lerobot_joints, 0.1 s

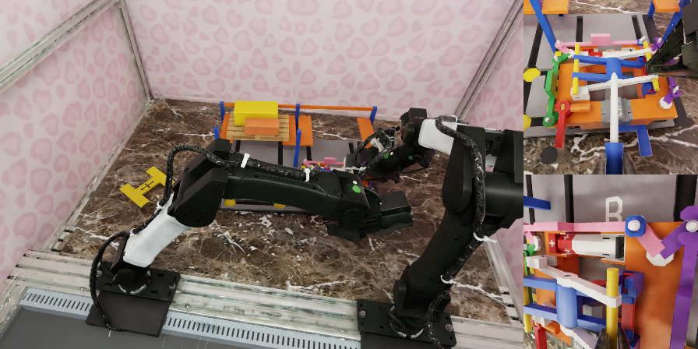R joints 0 97 65 -43 -34 1, 345 -213 97, 20 55 -81, 10 -84 -54, 7. L joints -80 128 113 -55 -53 -72, 218 -154 148, 81 -4 -59, 0 -100 6, 12. Camera -278 -32 746, 67 10 -74, 15 -99 0
{"right_j1.pos": -0.5, "right_j2.pos": 96.8, "right_j3.pos": 64.9, "right_j4.pos": -42.7, "right_j5.pos": -33.5, "right_j6.pos": 1.3, "right_grip.pos": 7, "left_j1.pos": -79.6, "left_j2.pos": 127.6, "left_j3.pos": 112.9, "left_j4.pos": -54.8, "left_j5.pos": -52.7, "left_j6.pos": -72.3, "left_grip.pos": 13}

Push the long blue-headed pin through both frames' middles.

{"right_j1.pos": -0.5, "right_j2.pos": 96.8, "right_j3.pos": 64.9, "right_j4.pos": -42.7, "right_j5.pos": -33.5, "right_j6.pos": 1.3, "right_grip.pos": 4, "left_j1.pos": -79.2, "left_j2.pos": 137.1, "left_j3.pos": 122.9, "left_j4.pos": -63.1, "left_j5.pos": -47.9, "left_j6.pos": -77.5, "left_grip.pos": 0}
